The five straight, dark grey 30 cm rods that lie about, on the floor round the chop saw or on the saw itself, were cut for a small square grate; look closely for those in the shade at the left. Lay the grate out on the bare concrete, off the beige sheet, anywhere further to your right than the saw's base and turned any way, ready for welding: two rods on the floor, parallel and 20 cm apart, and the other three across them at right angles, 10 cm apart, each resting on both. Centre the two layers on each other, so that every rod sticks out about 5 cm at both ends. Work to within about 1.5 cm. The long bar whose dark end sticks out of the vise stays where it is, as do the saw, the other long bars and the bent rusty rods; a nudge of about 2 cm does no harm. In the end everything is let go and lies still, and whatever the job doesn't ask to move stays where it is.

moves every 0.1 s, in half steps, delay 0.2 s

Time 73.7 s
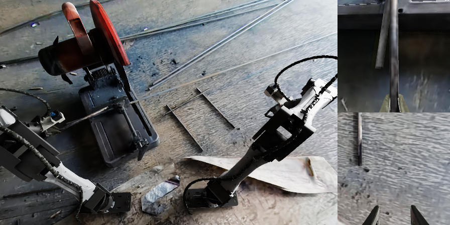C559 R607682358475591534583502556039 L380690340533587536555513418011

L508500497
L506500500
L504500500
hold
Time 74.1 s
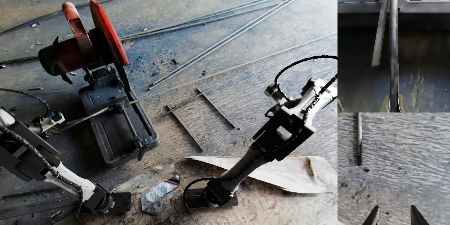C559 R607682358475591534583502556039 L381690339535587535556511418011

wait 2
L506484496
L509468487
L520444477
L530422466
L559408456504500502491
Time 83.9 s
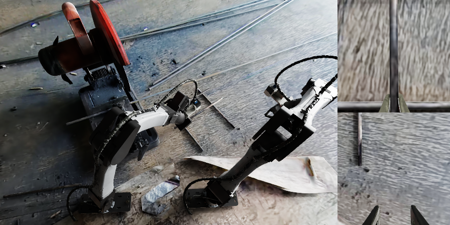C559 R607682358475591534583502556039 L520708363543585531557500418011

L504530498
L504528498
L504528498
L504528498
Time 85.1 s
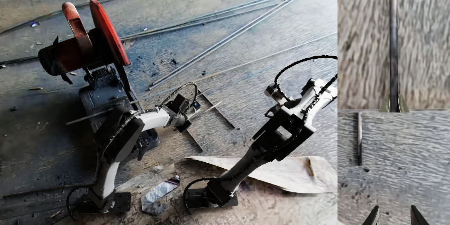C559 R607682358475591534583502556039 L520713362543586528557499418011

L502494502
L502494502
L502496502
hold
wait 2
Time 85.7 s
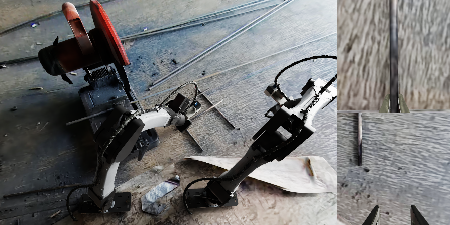C559 R607682358475591534583502556039 L521712362543586529557499418011

hold
hold
L500498500500500500529
L500496500500500500529
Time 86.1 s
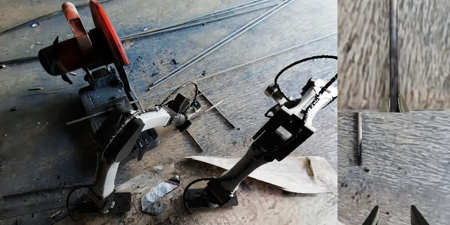C559 R607682358475591534583502556039 L521713362543586528557499418011

L498486500500500500522
L494482496
L483464489498496502500
L475448482496492504500
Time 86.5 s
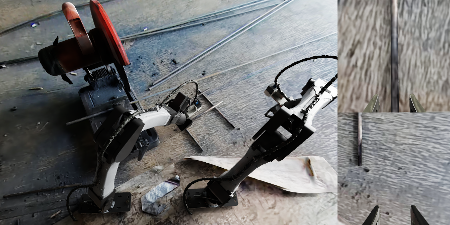C559 R607682358475591534583502556039 L522711364545585529557499418038

L458432473496484504500
L444428468496478506500
L419430455495466508500
L396440441489456513500
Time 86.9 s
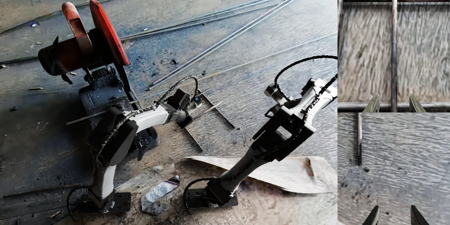C559 R607682358475591534583502556039 L521701363546583532558499419038

L377452430485448517500
L371456430485444517500
L375472432485446517500
L379488436485450517500
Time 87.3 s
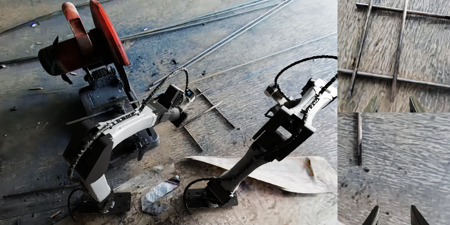C559 R607682358475591534583502556039 L512685357542581540571497430038

L388500441485454517500
L388508441485454517500
L386506443487454515500
L386506443487456515500
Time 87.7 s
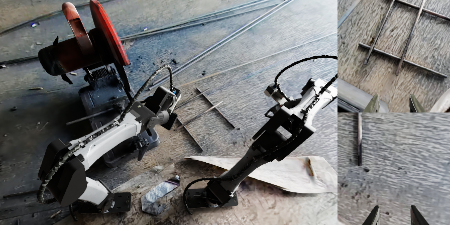C559 R607682358475591534583502556039 L499675349534582546584496446038

L384508444489456515500
L384512444489456515500
L380518446487456515500
L376522448487454515500
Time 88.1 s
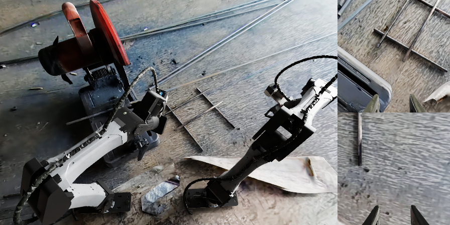C559 R607682358475591534583502556039 L488670342527583549592494461038

L374524448487452515500
L378528446487454515500
L378532446487452515500
L376536446487452515500
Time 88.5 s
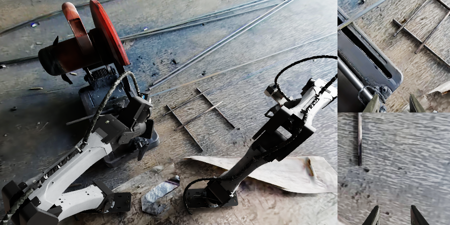C559 R607682358475591534583502556039 L475667336519583552597492478038

L382538448487454515500
L380540448487452515500
L380542450485450515500
L393542453485456517500
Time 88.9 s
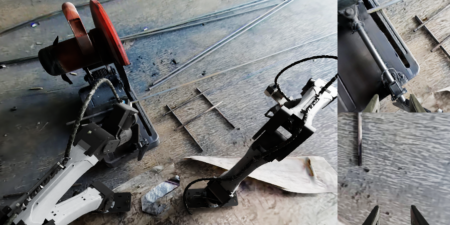C559 R607682358475591534583502556039 L462667330510584554599490497038

L393544453483454517500
L393548451483452515500
L403546456483458515500
L403546454483456513500
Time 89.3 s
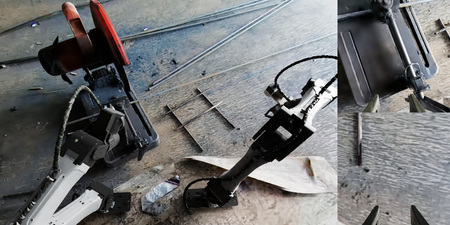C559 R607682358475591534583502556039 L450668326499584554598490518038

L401546452481454513500
L415544456481462513500
L417544451481460511500
L412546450481458509500
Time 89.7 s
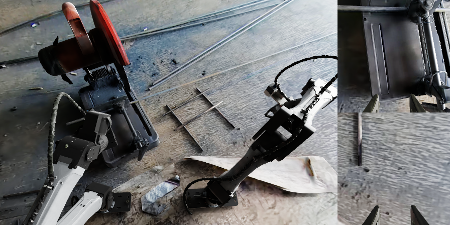C559 R607682358475591534583502556039 L437671323487585550592490539038

L425544453481464509500
L426546449478464507500
L426546449478462503500
L410550442478452503500
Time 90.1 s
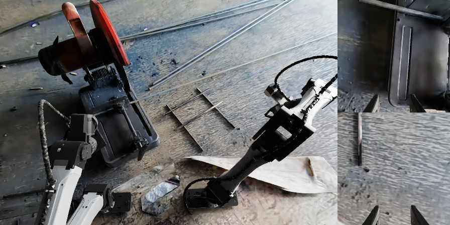C559 R607682358475591534583502556039 L426672320477586545581492558038

L412552440478450501500
L418550443480454499500
L420548443482454497500
L420546441484454497500
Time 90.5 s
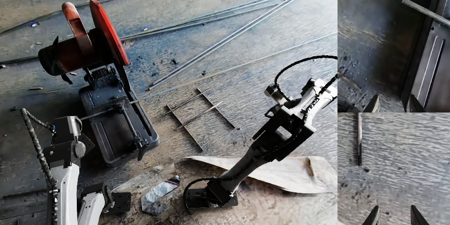C559 R607682358475591534583502556039 L413675314466587535563494577038

L424546441486456497500
L453540453486470497500
L455538453488470497500
L448538447488466497500
